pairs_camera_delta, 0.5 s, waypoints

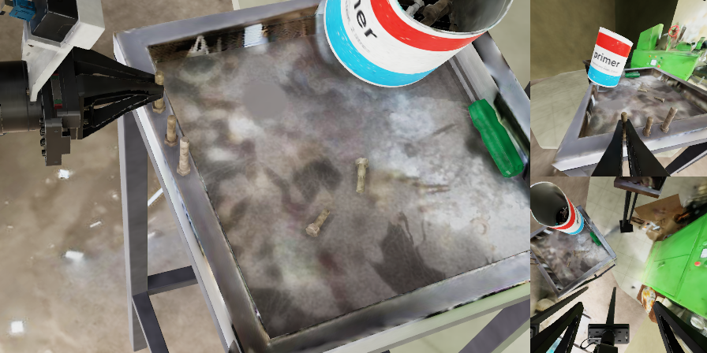R 304 32 469, 3 2 100, 96 27 -3, 95. L -98 -74 746, 96 -9 28, 22 86 -47, 6. Camera 692, 12 -47 -87

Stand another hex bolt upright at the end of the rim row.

R: position x=+0 y=+0 z=+0 | L: position x=+0 y=+0 z=+2 rotation rx=-0.3 ry=-0.3 rz=+0.2 grip=+18
